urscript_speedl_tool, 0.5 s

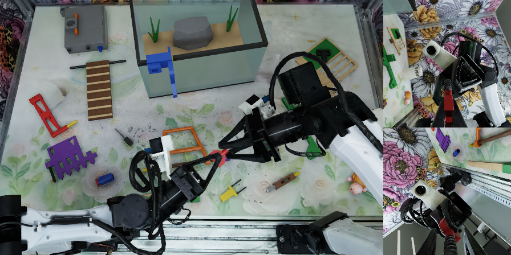R 66 598 172, -88 43 -22, 48 79 -38, 34. L 39 605 152, 77 -17 62, -4 -98 -22, 8. Camera 844, -1 94 34, 100 2 0

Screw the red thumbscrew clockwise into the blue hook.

speedl(in_tool([-0.002, 0.002, -0.023, 0.00, -0.01, 0.02]), a=5) # right
rq_move(161) # right
speedl(in_tool([-0.001, 0.001, 0.000, -0.01, 0.00, 0.02]), a=5) # left
rq_move(255) # left
